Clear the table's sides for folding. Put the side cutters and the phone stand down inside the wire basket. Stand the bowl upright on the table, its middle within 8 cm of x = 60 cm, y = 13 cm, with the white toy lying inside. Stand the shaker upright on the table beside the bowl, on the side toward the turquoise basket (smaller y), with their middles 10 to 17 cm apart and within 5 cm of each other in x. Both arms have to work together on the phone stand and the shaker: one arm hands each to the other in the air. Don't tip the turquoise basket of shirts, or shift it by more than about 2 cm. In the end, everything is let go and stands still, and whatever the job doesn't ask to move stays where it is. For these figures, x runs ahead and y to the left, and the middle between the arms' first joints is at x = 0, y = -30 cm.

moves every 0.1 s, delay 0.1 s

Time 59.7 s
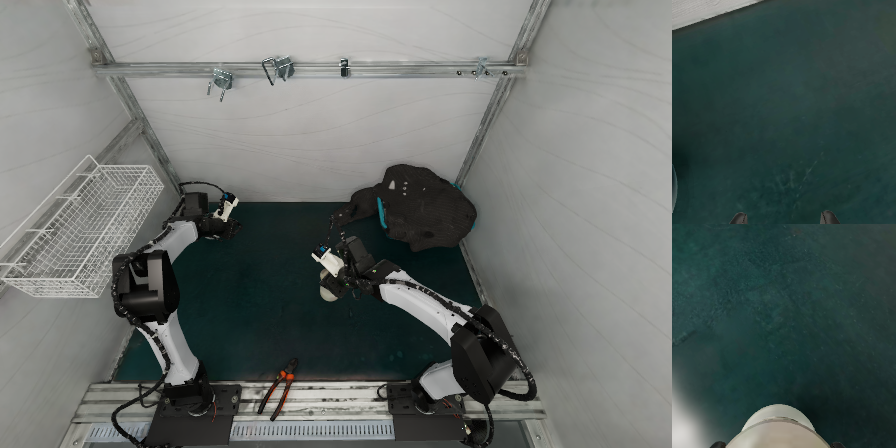C549 R492685357446574539559501581046 L412694408527570566592502460036

R459468525504491504490 L519482476513515491500
R468471519504493504490 L514481483512512494500
R469471517503493504490 L515479484513512493500
R468472517502492503490 L517480482513513493500
R460470523502491503490 L519482474513515491500
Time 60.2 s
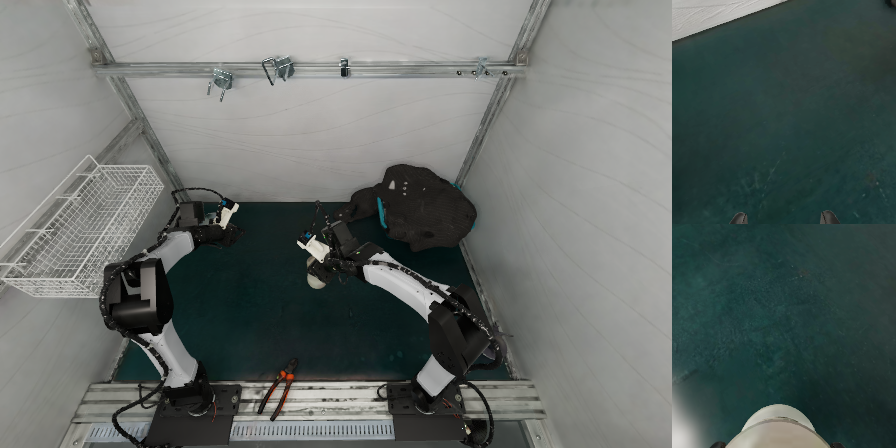C549 R482681365443574536554501584046 L417692401540562567587498451036

R468473516503492504490 L515483481511512493500
R470474514502492503490 L516481481512512493500
R469473514502492503490 L517481479513513493500
R461470520502491503490 L519483473513515491500
R469473513502492504490 L514484480511512493500
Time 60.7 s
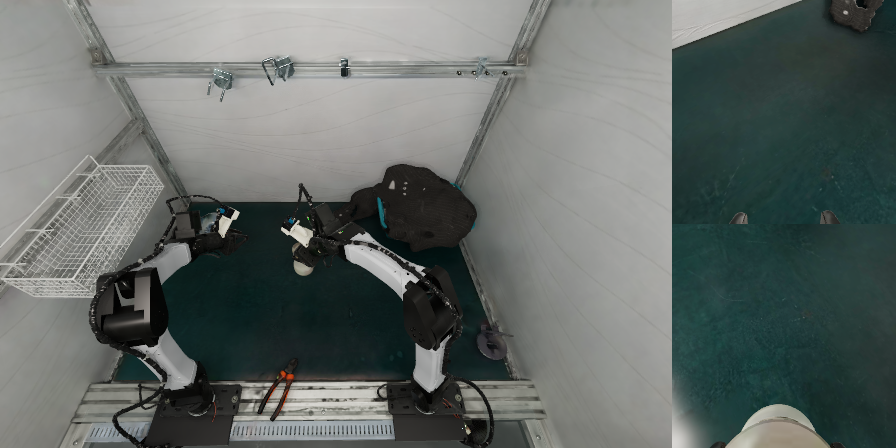C549 R470677374440573532547500588046 L422690393553553566580494440036

R471475511501492503490 L515484481512513493500
R471475512500492502490 L517484479512513492500
R463472518501491502490 L520485473512515491500
R472476511501492503490 L515485479511512493500
R486483498500494502490 L518482477513515491500
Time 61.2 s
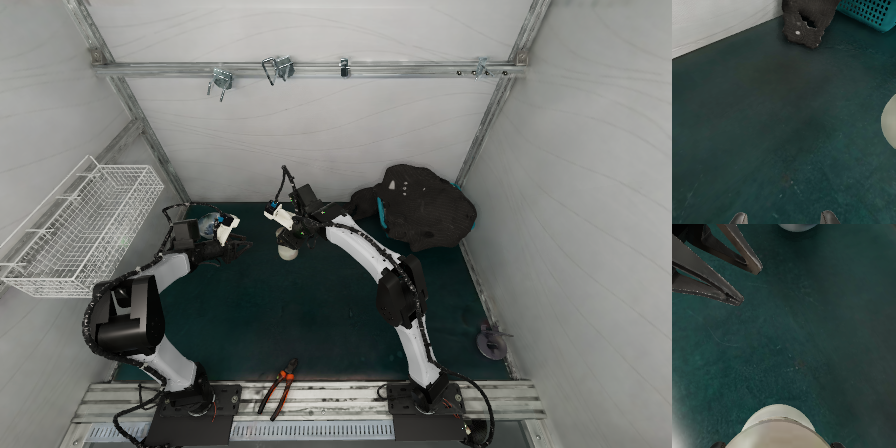C549 R457671385436572529540499591046 L428688387566542562571492430036

R497488489498496501490 L521483474514516490500
R497486491499497501490 L519486475512515491500
R495483494501497503490 L519484477512515491500
R494481495502497504490 L519482480513515491500
R494484496502498504490 L519484480512515491500
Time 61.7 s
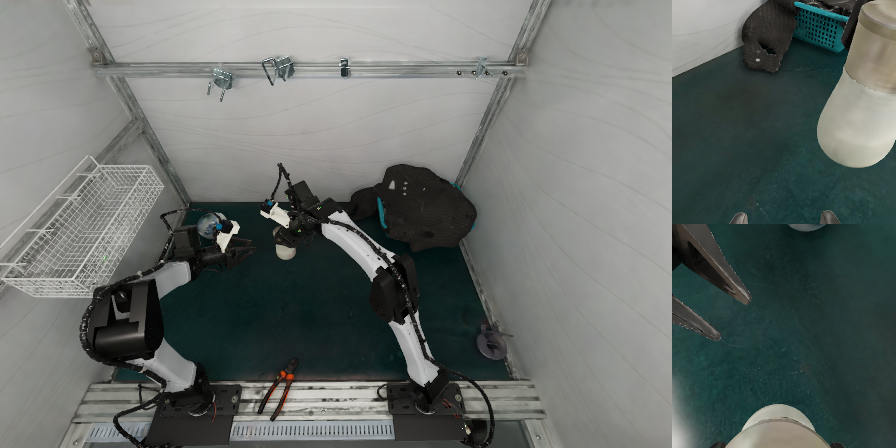C549 R456671384437573525538501593046 L434685381577529556560493420036

R496488497502499503490 L515487482509512492500
R498489499 L515488484508512493500
R500490501 L514491485507511493500
R501490502 L514494486506511493500
R501490502 L514497486505510493500
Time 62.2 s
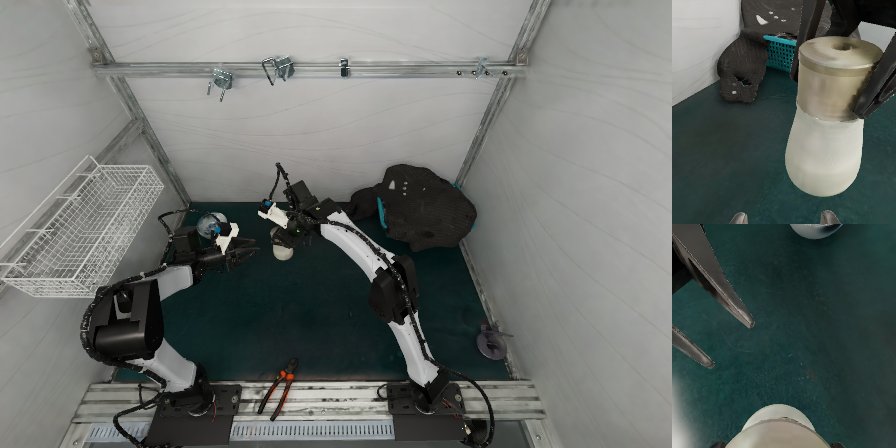C549 R454670383435573524536502593046 L438681378585517550551498414036

R501490502 L513499487504510494500
R500491502 L513499487503510494500
R500491502 L509499489502508495500
R501491501 L507501490501506496500
R501493501 L504503491500504498500
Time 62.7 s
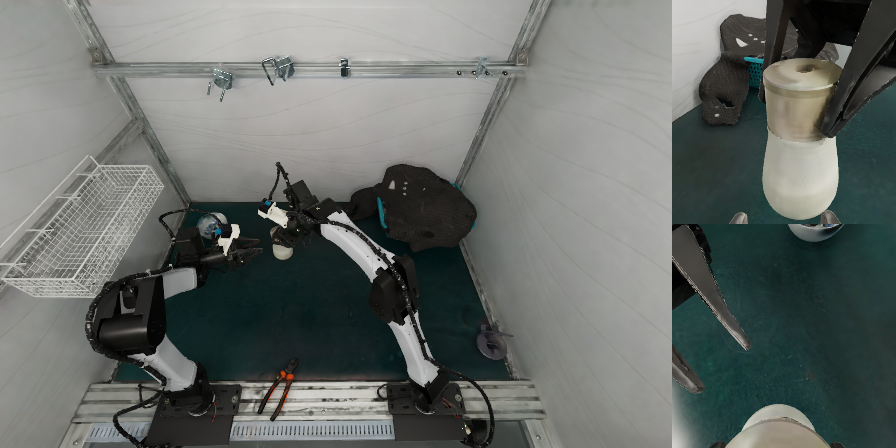C549 R454670383435572524536501593046 L442679377590509544544501410036

R501496501 L504505491499503498500
L503506492498503499500
R500504500 L503506492498503499500
R500504500 L503505494498503499500
R500504500 L502505495
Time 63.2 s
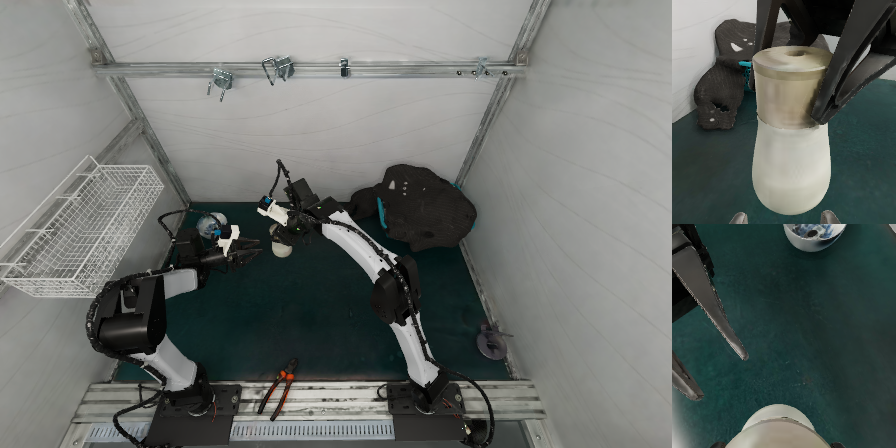C549 R454667383434570526536500593046 L442679376591508542542501409036

R501504501 L501504497
R500504500 L500502499
R500504500
R500504500
R500504500
R501504500
R500504500 L500500500500499500540
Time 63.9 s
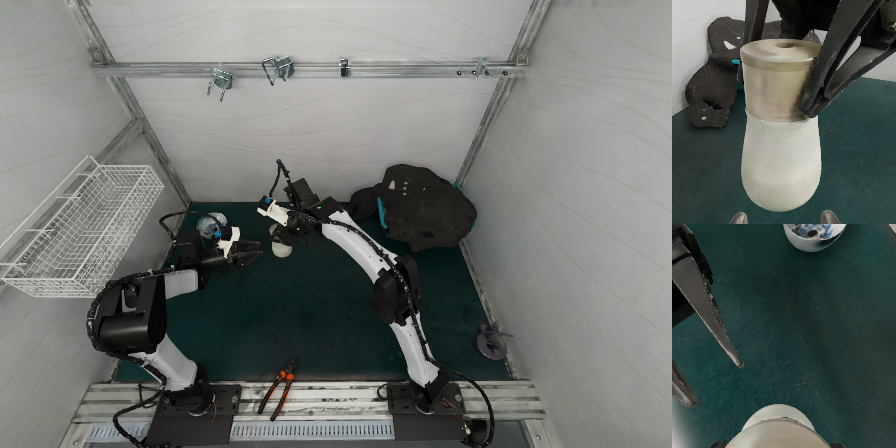C549 R454667383434570526536500593046 L443680375591508540540499408036

R500504500 L500500500500499500540
R500504500 L500500500500499500538
R501504501 L500499501501499500518
R501504501 L500498501501499500510
R500503500 L500499501
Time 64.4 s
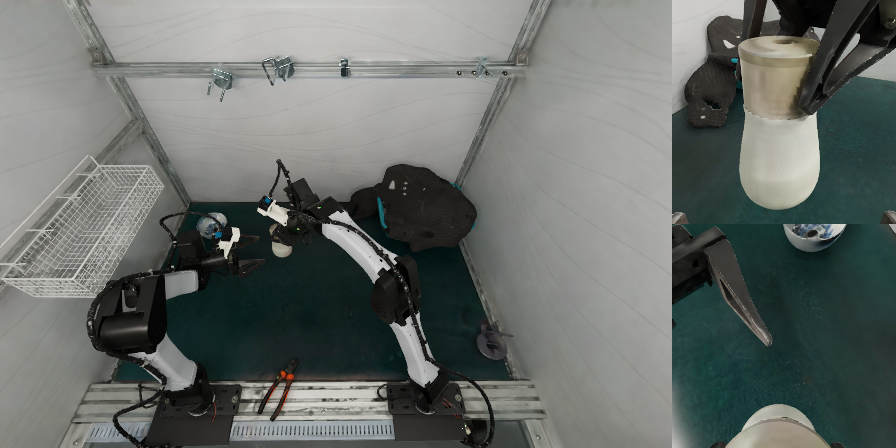C549 R454667383434570526536500593046 L443680374591508540540499408092

R500503500 L499499502
R500503500
R501503500 L504500503501500501500
R500503500 L509500505
R500503500 L517501509
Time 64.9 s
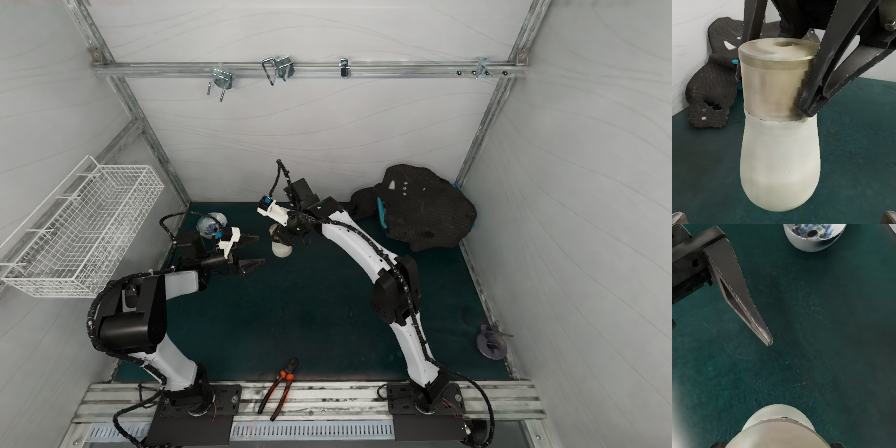C549 R454667383434570526536500593046 L444680374591508540540499408092

R500503500 L522501513
R501503500 L523500516502499501500
R500503500 L521496517503498501500
R500503500 L517492518505497501500
R500503500 L511491516505497501500
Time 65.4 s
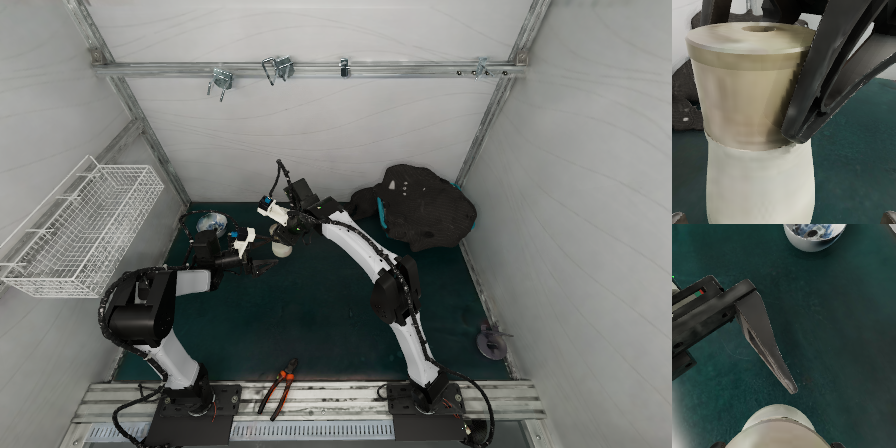C549 R454667383434570526536500593046 L453683376592510538538497408092

R501503501 L509492515504497501500
R501503500 L508492514504498500500
R500503500 L508492513503498500500
R500503500 L508493512503498500500
R500502500 L507492512504498500500
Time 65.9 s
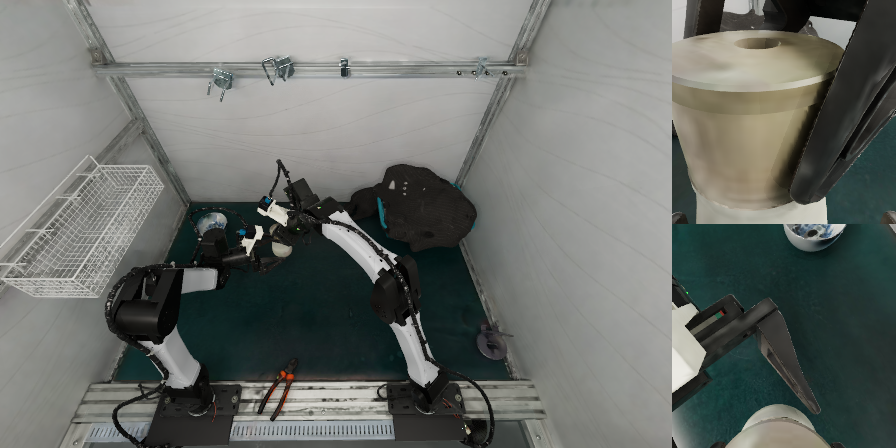C549 R454667383434570526536500593046 L458684378592510539539498408092

R500502500 L507491512504499500500
R500502500 L506491512504499500500
R500502500 L503491511504499500500
R500502500 L502491509504499500500
L500492508504499500500
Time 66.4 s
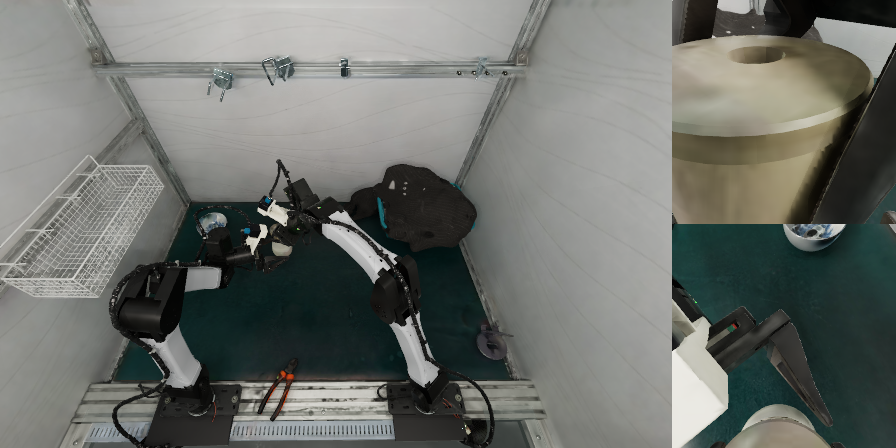C549 R454667383434571526536500593046 L460684379591510539540498408092

R500502500 L500491508504499500500
L500491507504499500500
L500491507504499500500
L500493506503500500500
L500496504
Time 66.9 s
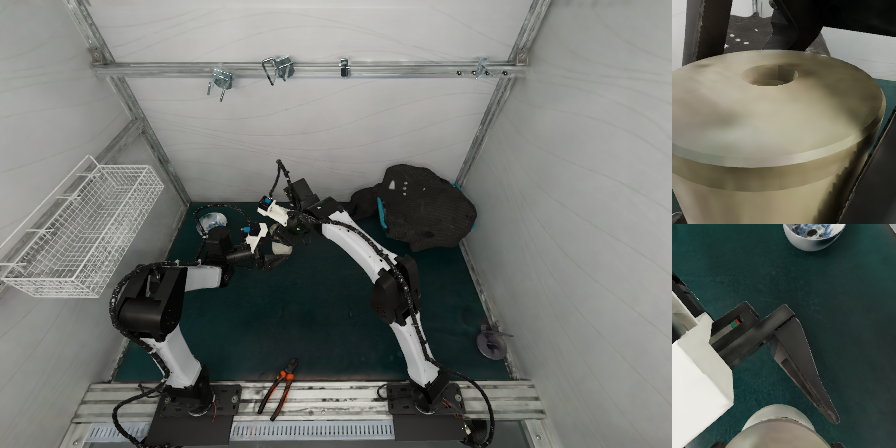C549 R454667383434571526536500593046 L460682381591509540540500408092

L500498502
hold
hold
hold
L500500499500500500460
L500500499500500500460
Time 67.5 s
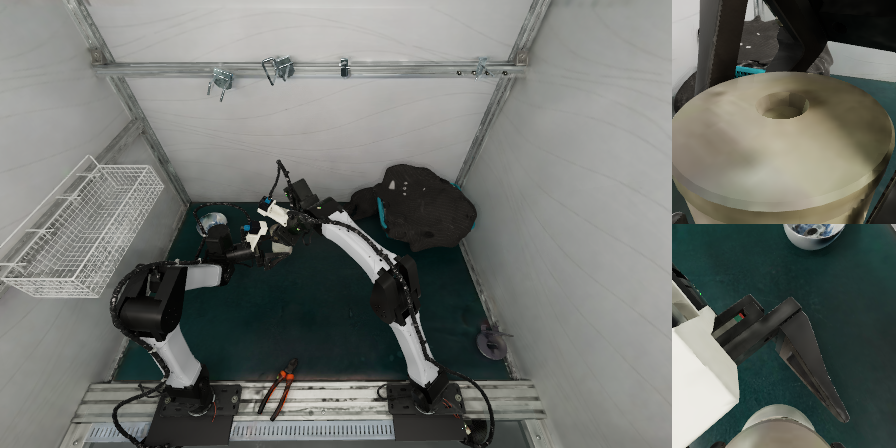C549 R454667383434571526536500593046 L460682382591509540540501409083

L500501499500500500460
L500500499500500500460
L500500499500500500460
L500501499500500500460
hold
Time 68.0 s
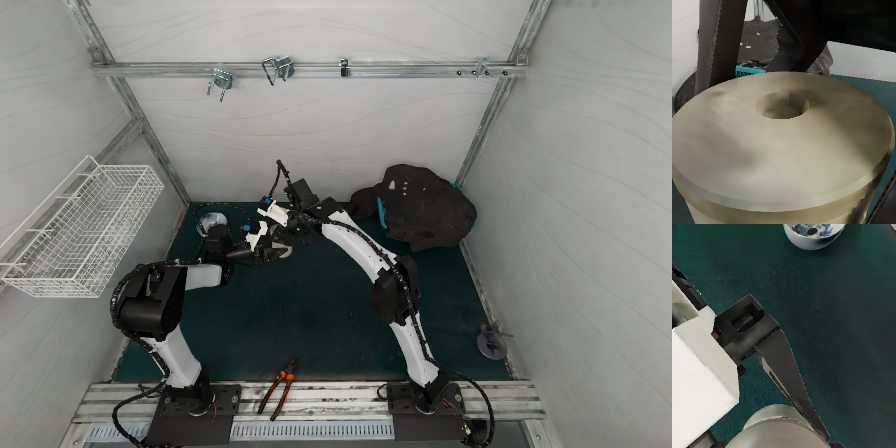C549 R454667383434571526536500593046 L460682382591509540540501409057

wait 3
R500500500500500499522
R500500500500500499522
R501500500500500499520
hold
hold
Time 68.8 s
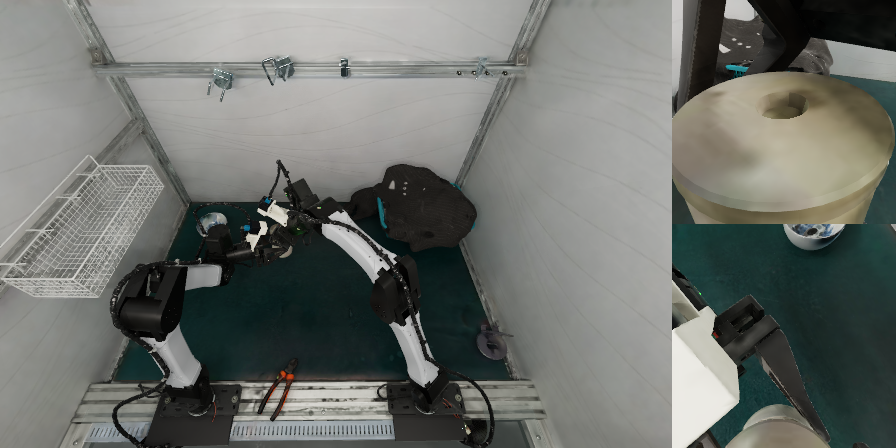C549 R454667383434571526536500593067 L460682382591509540540501408057

hold
R511491496
R521482493
R520481491
R530473491 L498500503500498500490
